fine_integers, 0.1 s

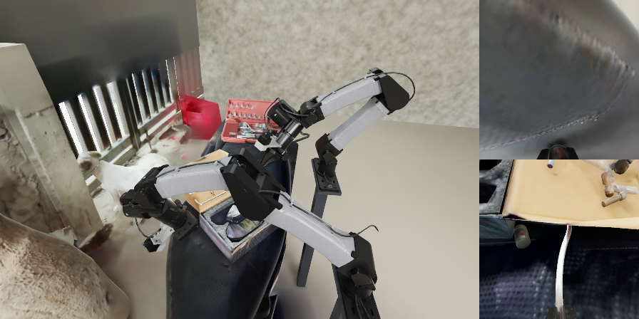R 245 -151 89, 60 40 -69, 71 -68 21, 5. L 443 80 7, -22 -45 -86, 71 -69 17, 13. Camera 235 607 625, 9 -82 -56, -99 -11 0
24520,-15093,8903,-25153,-12071,-11719,477,44304,7983,739,25455,10072,-5492,1265

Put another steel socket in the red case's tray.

23384,-15674,9307,-25382,-11744,-11718,0,44689,9090,2855,25482,10094,-5664,0
